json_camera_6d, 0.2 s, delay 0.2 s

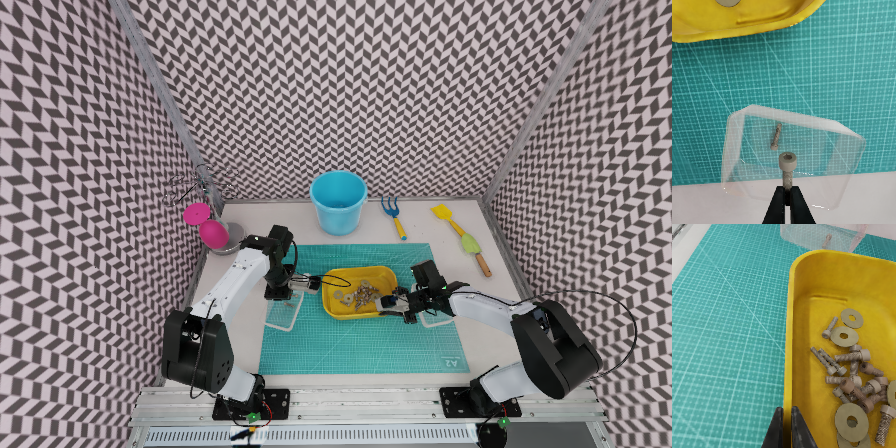R 141 269 834, -78 41 47, -15 -85 50, 7. L -144 209 814, 13 63 77, -5 78 -63, 5. Camera 882, -2 -63 -78
{"right": {"position": [0.141, 0.269, 0.834], "rotation": [-0.610, -0.317, -0.726, -0.150, -0.854, 0.498], "gripper": 0.007}, "left": {"position": [-0.144, 0.209, 0.814], "rotation": [0.990, -0.038, -0.134, -0.055, 0.776, -0.628], "gripper": 0.005}}

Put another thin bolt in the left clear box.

{"right": {"position": [0.141, 0.269, 0.834], "rotation": [-0.609, -0.317, -0.727, -0.150, -0.854, 0.497], "gripper": 0.003}, "left": {"position": [-0.177, 0.247, 0.836], "rotation": [0.985, -0.035, -0.167, -0.079, 0.773, -0.629], "gripper": 0.000}}
